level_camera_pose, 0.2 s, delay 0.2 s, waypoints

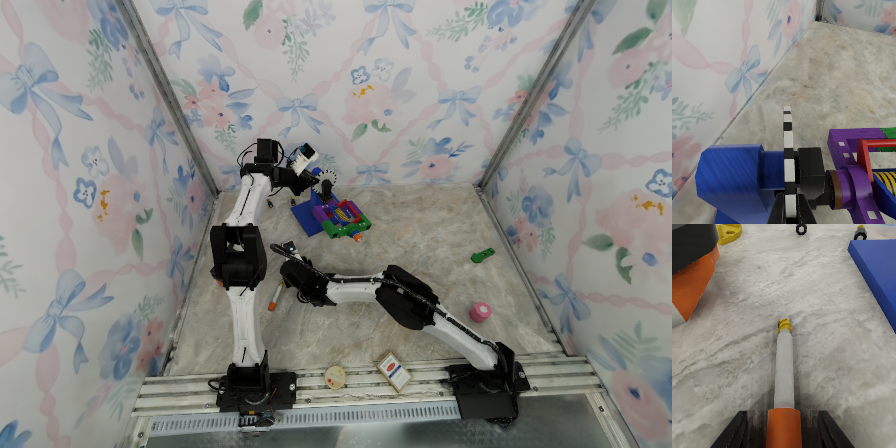R -150 842 498, -41 46 78, 88 0 47, 41. L -64 622 676, 75 49 44, 51 0 -86, 5. Camera 859, 1 78 62, 100 -1 0
R463711374459546578588500547041 L484656419575549544551500414005

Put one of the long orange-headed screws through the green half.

R462711374459546578588500547000 L484656419574550545552500414000
